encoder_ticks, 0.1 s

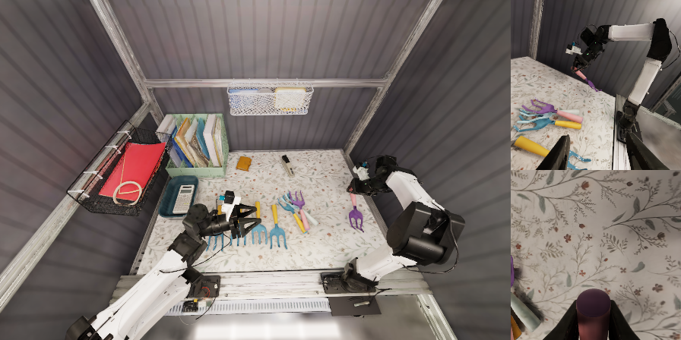R joints -25 97 77 -54 -16 -15, 357 -413 119, 35 15 -93, -8 -98 -19, 24. L joints -30 45 26 16 46 -18, 181 60 264, 24 -97 -3, -89 -23 38, 55. Camera -50 59 796, 63 -1 -78, -2 -100 -1
1765,3151,2925,1435,1869,1876,24,1711,2565,2341,2225,2573,1845,55

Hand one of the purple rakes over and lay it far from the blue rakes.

1723,3253,2980,1351,2015,1692,5,1693,2562,2333,2220,2539,2244,66
